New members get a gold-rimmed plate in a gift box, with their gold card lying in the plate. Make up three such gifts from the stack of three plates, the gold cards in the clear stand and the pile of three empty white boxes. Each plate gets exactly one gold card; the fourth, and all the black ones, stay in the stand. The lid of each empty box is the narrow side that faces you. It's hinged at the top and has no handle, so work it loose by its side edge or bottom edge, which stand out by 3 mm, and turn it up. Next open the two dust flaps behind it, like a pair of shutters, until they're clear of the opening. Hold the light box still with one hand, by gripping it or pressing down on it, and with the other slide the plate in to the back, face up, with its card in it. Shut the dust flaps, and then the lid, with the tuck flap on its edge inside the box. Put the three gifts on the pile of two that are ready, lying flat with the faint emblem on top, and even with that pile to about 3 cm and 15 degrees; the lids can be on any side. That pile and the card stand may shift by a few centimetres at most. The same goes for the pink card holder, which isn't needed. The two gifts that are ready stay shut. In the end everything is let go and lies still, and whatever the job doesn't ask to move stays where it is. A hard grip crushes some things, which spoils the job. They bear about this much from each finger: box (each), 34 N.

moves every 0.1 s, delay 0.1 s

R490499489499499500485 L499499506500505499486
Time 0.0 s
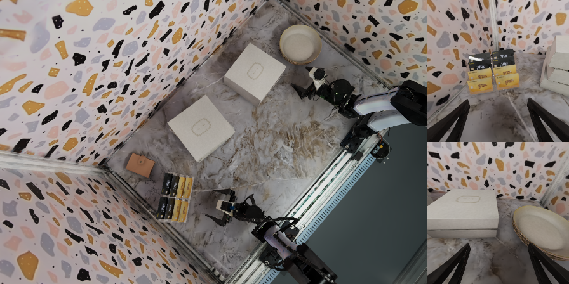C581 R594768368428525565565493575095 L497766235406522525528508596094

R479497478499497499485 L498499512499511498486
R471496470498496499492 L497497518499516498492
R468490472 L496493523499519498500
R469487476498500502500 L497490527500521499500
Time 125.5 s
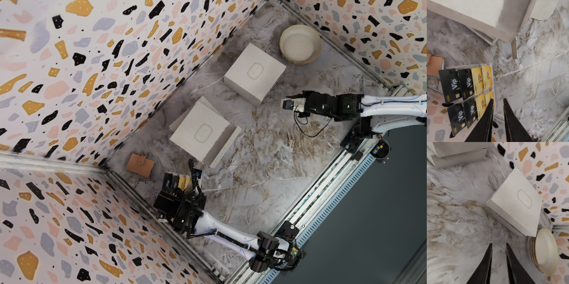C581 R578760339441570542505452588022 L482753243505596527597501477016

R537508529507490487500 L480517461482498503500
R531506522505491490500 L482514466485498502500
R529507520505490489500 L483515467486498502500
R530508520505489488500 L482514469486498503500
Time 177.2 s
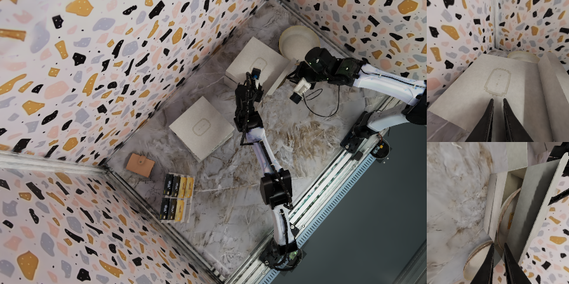C581 R580753359450583524425445536017 L544756361530535589595498469015

R514480490488503507500 L495519497498497501500
R510489488481504510500 L496520496496497500500
R506494488477505513500 L496520495495497500500
R501498487475505514500 L496520495494497500500
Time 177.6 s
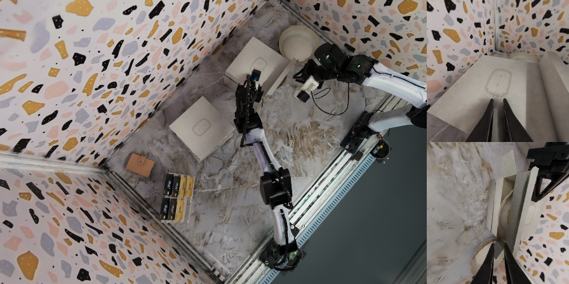C581 R583748357445582516430445545017 L544755362529531590595500469015

R499503484473505514500 L496521495493497500500
R498503484473505515500 L497521495493497500500
R496502484473505516500 L497520495493497500500
R495499486473506518500 L498520494493498499500
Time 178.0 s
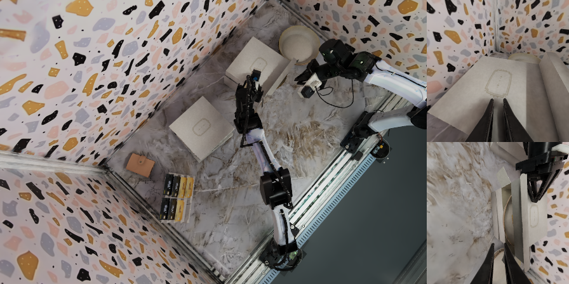C581 R585751353438579499439452563017 L544755362529530591595501469015

R494497487474506519500 L498520495493498499500
R493496487474505519500 L499519496493499499500
R493495488474505519500 L500519496493500499500
R492494489474505519500 L500519496493500499500
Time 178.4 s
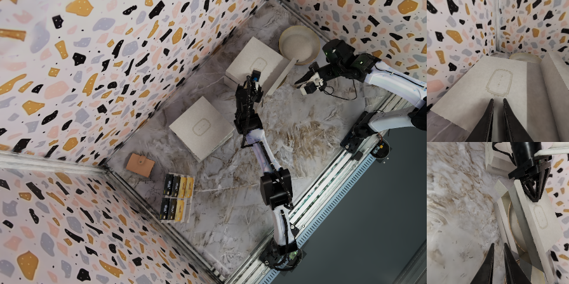C581 R585753350428568486450463578017 L544755362528531591595501470015

R493494490474505519500 L500519496493500499500
R493494492474505519500 L501519496493500499500
R494494494474505520500 L501519496493500499500
R494494496474505520500 L501518496493500499500
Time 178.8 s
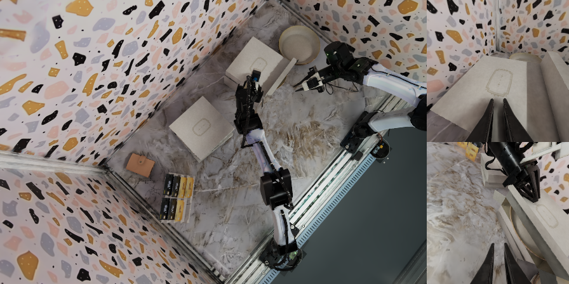C581 R584755348419553477461478589017 L544755362528531591595501470015

R494495498475505520500 L501519496493500499500
R492497501475504519500 L501519496493500499500
R492500504475504519500 L501519496493500499500
R493501506475504519500 L501519496493500499500
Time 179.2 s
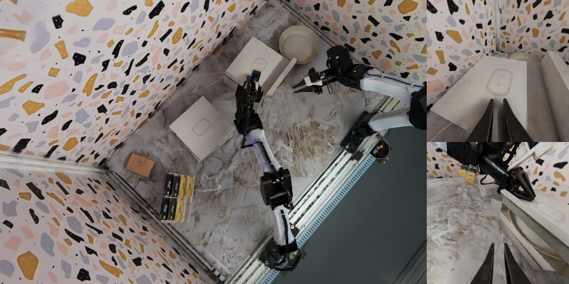C581 R583758348410535473470497595017 L544755362528531591595501470015

R494499507477504519500 L500519496493500499500
R495491506485502517500 L500519496493500499500
R494485506493500514500 L500519496493500499500
R494481505498499512500 L501519496493500499500
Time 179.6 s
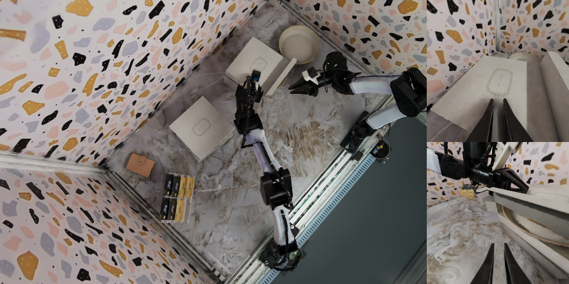C581 R581762350406519473476515596017 L544755362528531591595501470015

R494487504499499509500 L501519496493500499500
R494493504498499506500 L501519496493500499500
R494495504499499505500 L501519496493500499500
R494495504500499505500 L501519496493500499500
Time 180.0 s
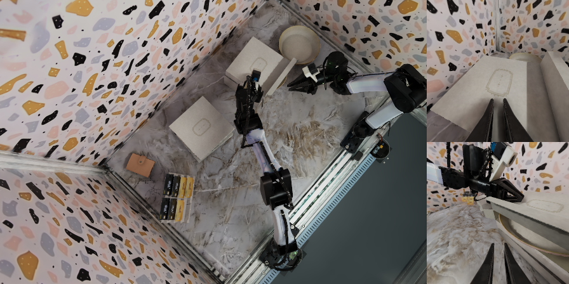C581 R579760352405514473476518595017 L544755362528531591595501470015

R496494502501499505500 L501519496493500499500
R498494500502498504500 L501519496493500499500
R499494499502498504500 L501519496493500499500
R499495498502498504500 L500519496493500499500
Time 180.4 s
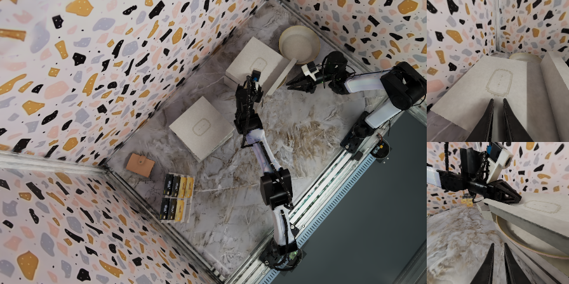C581 R578760353404512474476518595017 L544755362528531591595501470015

R499496498502498503500 L500519496493500499500
R500497498502498503500 L501519496493500499500
R500498498 L501519496493500499500
L501519496493500499500
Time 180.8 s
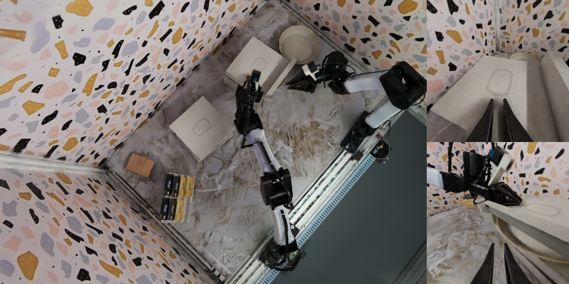C581 R578759352404510473474516595017 L544755362528531591595501470015

L501519496493500499500
L501519496493500499500
L500519496493500499500
R501502500 L500519496493500499500
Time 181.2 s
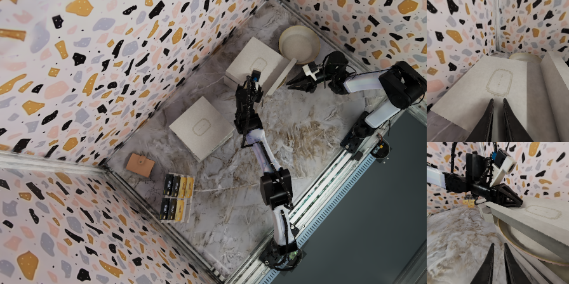C581 R578758352404509472474515595017 L544755362528531591595501470015

R501502500 L501519496493500499500
R501502500 L501519496493500499500
L501519496493500499500
L501519496493500499500
R496502503501504499500 L501519496493500499500
R491502506503508498500 L501519496493500499500
R487502508504511498500 L500519496493500499500
R486502511505513499500 L501519496493500499500
R486500512506514499500 L501518496493500499500
R487499513506514500500 L501519496493500499500
